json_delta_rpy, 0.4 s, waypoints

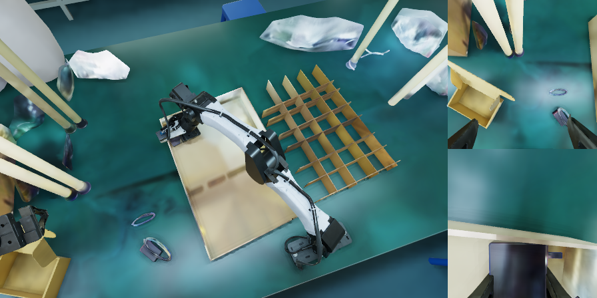R 522 -7 33, 17 46 -87, 94 19 29, 46. L 277 352 321, 49 -1 -87, 0 -100 1, 92. Camera 68 -15 819, 39 -15 -91, -36 -93 0

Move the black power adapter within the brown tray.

{"right": {"position": {"x": 0.5, "y": 2.3, "z": -0.5}, "rotation": {"roll": 0.7, "pitch": -0.6, "yaw": 1.5}, "grip": 0.01}, "left": {"position": {"x": 0.1, "y": 0.0, "z": 0.2}}}
